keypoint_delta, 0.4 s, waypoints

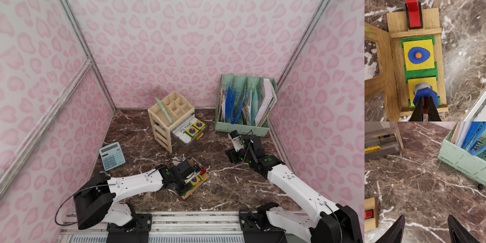R 252 734 418, -24 71 67, 91 -7 40, 63. L 7 820 269, 32 93 18, 55 -3 -84, 8. Camera 887, -1 77 64, 100 1 0

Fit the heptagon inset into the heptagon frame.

R500500500496501498504500501 L500510501486503507495502493
